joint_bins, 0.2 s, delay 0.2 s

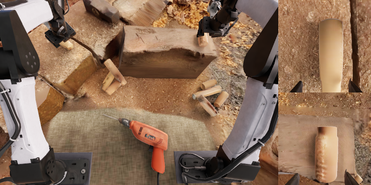R joints -8 139 116 -50 -1 -6, 535 -316 253, 30 -1 -95, -3 -100 0, 61. L joints 4 148 118 -44 -17 -43, 545 341 200, 25 33 -91, 77 -64 -2, 62. Camera 64 -5 768, 36 -2 -93, -1 -100 2

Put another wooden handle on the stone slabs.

117 111 83 141 124 88 183 108 114 89 146 133 112 172
